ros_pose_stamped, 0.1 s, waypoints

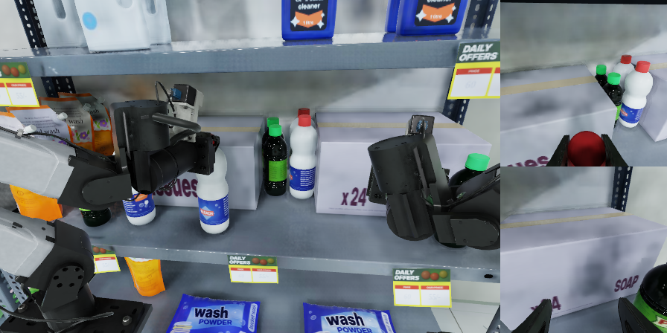R 249 -213 163, 96 -27 -12, -27 -96 -2, 64. L 264 151 214, 97 -24 -8, -24 -97 -2, 30. Camera -250 -13 410, 89 15 -43, 14 -99 -4
right_pose: {position: {x: 0.2488, y: -0.2130, z: 0.1630}, orientation: {x: 0.741, y: -0.109, z: 0.658, w: 0.083}}
right_gripper: {position: 0.0635}
left_pose: {position: {x: 0.2635, y: 0.1513, z: 0.2136}, orientation: {x: 0.730, y: -0.095, z: 0.673, w: 0.076}}
left_gripper: {position: 0.0302}

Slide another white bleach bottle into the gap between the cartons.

right_pose: {position: {x: 0.2380, y: -0.2542, z: 0.1661}, orientation: {x: 0.733, y: -0.120, z: 0.659, w: 0.117}}
right_gripper: {position: 0.0639}
left_pose: {position: {x: 0.2703, y: 0.1215, z: 0.2506}, orientation: {x: 0.707, y: -0.057, z: 0.702, w: 0.061}}
left_gripper: {position: 0.0000}
